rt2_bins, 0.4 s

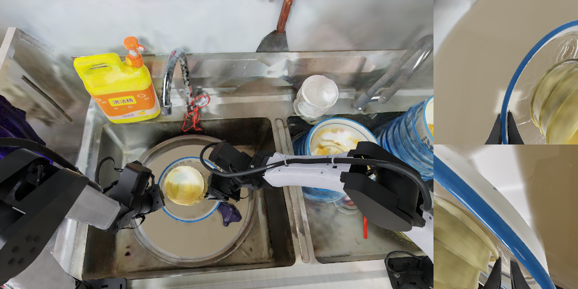R 233 103 95, -14 54 -83, -33 -82 -48, 8. L 233 252 96, 29 -32 -90, 23 -89 39, 4. Camera 64 119 846, 41 -6 -91, -6 -100 4

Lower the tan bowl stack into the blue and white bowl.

0 120 112 158 127 128 128 227 125 131 134 130 129 128 207
